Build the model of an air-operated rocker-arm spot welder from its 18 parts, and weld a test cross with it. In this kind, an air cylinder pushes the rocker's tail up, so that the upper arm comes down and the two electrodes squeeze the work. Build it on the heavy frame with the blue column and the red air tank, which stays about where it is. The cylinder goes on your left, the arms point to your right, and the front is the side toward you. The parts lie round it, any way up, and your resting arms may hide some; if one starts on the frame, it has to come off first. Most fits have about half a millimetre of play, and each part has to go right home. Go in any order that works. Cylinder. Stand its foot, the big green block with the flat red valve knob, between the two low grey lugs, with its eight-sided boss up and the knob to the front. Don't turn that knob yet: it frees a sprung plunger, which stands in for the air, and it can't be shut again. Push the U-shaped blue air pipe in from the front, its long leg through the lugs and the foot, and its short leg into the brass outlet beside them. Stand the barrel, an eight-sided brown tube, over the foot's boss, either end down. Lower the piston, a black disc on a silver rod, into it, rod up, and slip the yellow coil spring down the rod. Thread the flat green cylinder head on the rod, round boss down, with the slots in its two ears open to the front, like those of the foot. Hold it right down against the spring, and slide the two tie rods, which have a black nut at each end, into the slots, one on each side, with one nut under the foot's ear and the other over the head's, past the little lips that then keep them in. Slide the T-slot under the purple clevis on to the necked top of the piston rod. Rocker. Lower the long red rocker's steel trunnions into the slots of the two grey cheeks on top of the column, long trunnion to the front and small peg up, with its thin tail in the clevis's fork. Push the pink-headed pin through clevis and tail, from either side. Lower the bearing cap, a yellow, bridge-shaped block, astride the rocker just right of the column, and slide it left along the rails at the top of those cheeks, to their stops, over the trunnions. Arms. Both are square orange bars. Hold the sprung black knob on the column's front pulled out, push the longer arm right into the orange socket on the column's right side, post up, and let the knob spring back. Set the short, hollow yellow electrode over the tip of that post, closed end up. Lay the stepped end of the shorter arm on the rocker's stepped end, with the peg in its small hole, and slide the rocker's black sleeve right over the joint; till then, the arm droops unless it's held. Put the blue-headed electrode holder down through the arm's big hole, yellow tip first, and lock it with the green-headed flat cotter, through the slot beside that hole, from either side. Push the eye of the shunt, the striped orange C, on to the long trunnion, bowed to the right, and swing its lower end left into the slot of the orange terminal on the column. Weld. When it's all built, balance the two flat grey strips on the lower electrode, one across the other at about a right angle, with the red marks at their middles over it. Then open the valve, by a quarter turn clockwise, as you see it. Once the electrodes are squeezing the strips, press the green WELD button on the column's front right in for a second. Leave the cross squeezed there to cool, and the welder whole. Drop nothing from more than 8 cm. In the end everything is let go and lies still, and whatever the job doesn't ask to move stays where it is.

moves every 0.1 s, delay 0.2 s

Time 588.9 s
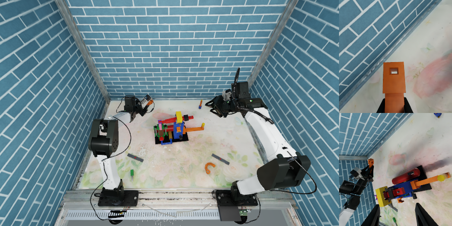C550 R550638380445564553562574475045 L460677422544546577569538438020

R465484512492503518500 L535453481518513503490
R465485512492503517500 L533453481518512503490
R465486509491503517500 L533453478518512503490
R464485509490502517500 L533453477519512503490
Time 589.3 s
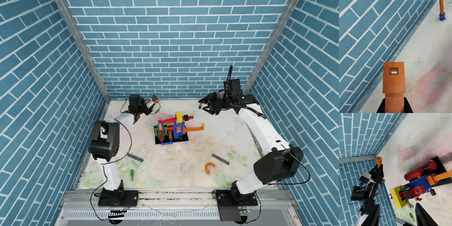C550 R539637383437560548548580464045 L473668418552538576558550435020

R465485508490502516500 L532455476519512503490
R465488507491501514500 L531454474519512502490
R466492505492500511500 L530454473520512502490
R467494505494499509500 L529454473519511502490
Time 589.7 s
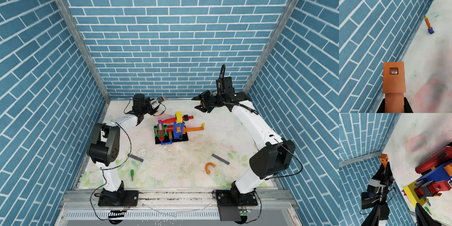C550 R530636385431558544538580454045 L482661413558532575550558436020

R477493505497499507500 L530455471520511502490
R487492504500499505500 L529457469521510501490
R494490504502500504500 L526462469520509501490
R495489504503499503500 L517468477517507500490
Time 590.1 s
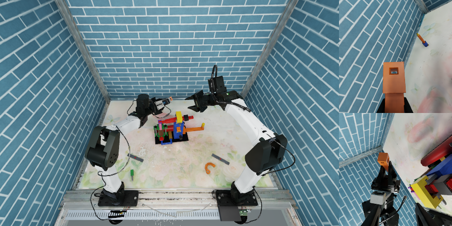C550 R522637385427557539533578447045 L493653406566524572541568440020

R495489503503499503500 L512471480514505500490
R495490503503499503500 L509475481511504499490
R496493503503499502500 L510478479509505499490
R497496502 L510478480509504498490
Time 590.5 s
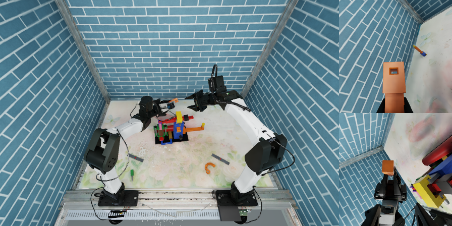C550 R522635386427556539531579447045 L500649400571518568535575444020

R498498501 L507479483508504498490
L504480485508503498490
L503480486507503498490
L503480485507503498490
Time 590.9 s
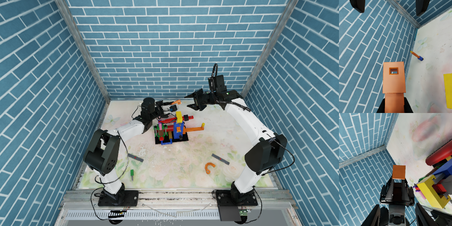C550 R521634387426554540530580449045 L504648397573516566533576444020

L504480484507503498490
L503480485507503498490
L501481487507502498490
L499481490506501498490
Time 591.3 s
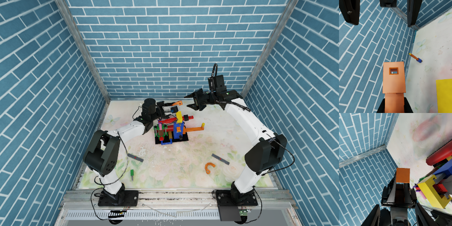C550 R521634387426553540530580449045 L506648395575516565532577445020

L498482491506501498490
L497482492506501498490
L497482492506501498490
L497481492506501498490
L498483494505501498490
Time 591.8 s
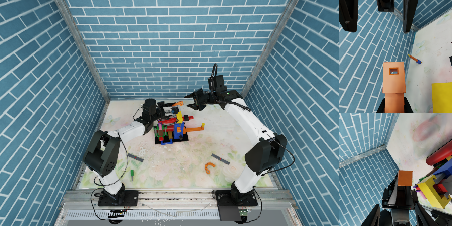C550 R521634387426553540530580449045 L507647393575515564531578445020

L499488496504501498490
L500497498
L500504499
L500504500
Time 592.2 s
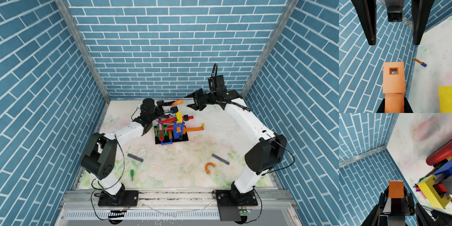C550 R521634387426553540530580449045 L506642392576510564533580449020

L500503501
L500502501
L500502501
L500502501
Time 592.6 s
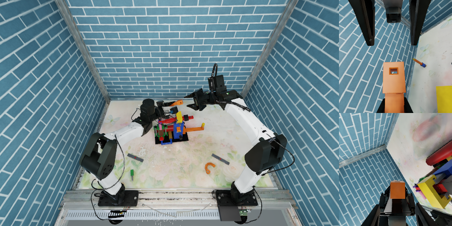C550 R521634386426553540530581449045 L506642392576510564532580449020

L500502501
L500502501
L500502501
L500502501
L500502501
L500502501
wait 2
L500502501
L500502501
R496503501
R492505503
R489507505
R489508508501501499500
R490508510
R491506511
R492504511
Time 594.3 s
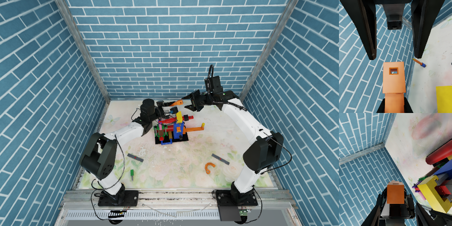C550 R517637387425554538532580449045 L506642392576510564532580449020

R493503510
R494502510
R494501509501503501500
R494500509501503501500
